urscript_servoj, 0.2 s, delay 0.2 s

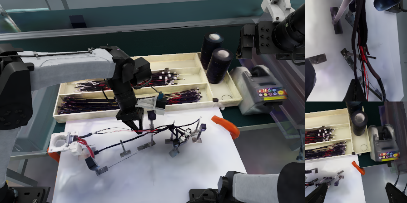R joints -13 76 98 -83 -5 -10, 275 -359 318, 49 -1 -87, -3 -100 0, 95. L joints -48 130 105 -72 35 46, 201 -60 69, -49 -30 -82, -87 12 48, 3. Camera -69 -106 596, 59 0 -81, 0 -100 0
servoj([-0.2286, 1.3226, 1.7041, -1.4460, -0.0943, -0.1822]) # right
rq_move(0) # right
servoj([-0.8459, 2.2743, 1.8348, -1.2611, 0.6090, 0.8032]) # left
rq_move(248) # left

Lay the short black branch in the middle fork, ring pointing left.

servoj([-0.8847, 2.2268, 1.9107, -1.3105, 0.4171, 0.9209]) # left
rq_move(255) # left
